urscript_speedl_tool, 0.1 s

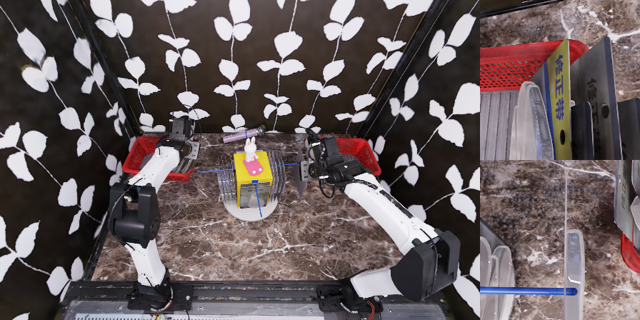R 245 662 501, -8 75 65, 99 0 12, 2. L -208 708 636, -9 73 68, 98 20 -9, 19. Camera 874, 1 78 63, 100 -1 0

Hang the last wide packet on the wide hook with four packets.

speedl(in_tool([0.001, -0.005, -0.001, 0.00, 0.00, 0.00]), a=5) # right
rq_move(255) # right
speedl(in_tool([0.006, -0.001, -0.005, 0.00, 0.00, 0.00]), a=5) # left
rq_move(202) # left
